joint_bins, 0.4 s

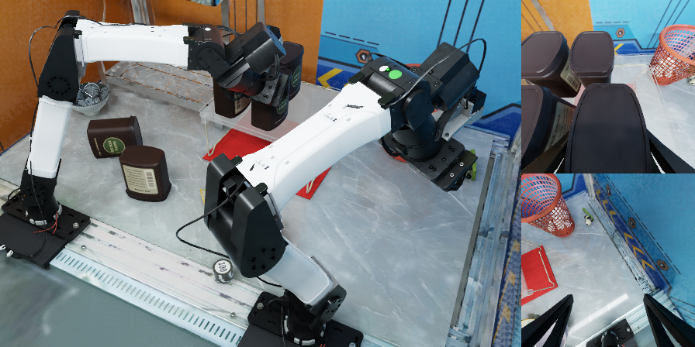R joints -31 59 76 -72 -2 -1, 208 -423 279, 50 -28 -82, -49 -87 0, 93. L joints -56 114 106 -44 -38 -38, 374 -54 222, 78 -6 -62, -8 -100 0, 71. Camera -437 -434 807, 66 32 -68, 44 -90 0

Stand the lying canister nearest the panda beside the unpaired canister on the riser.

128 128 128 128 128 128 251 129 126 116 136 128 129 80
